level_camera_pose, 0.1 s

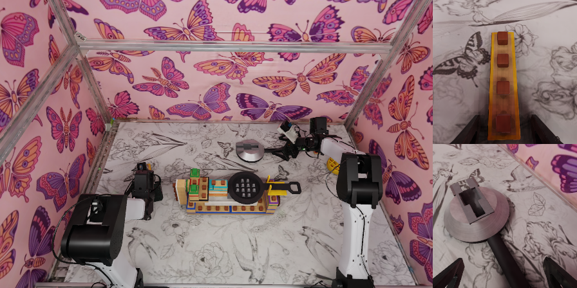R 277 826 683, -71 56 42, 50 0 86, 89. L -251 865 490, -16 71 68, 97 0 23, 57. Camera 879, 1 77 64, 100 -1 0
R569707421429556542550500586089 L437716373484571568597500523057

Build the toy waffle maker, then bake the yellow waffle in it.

R569707421429556542550500586090 L437716373483571568597500524058
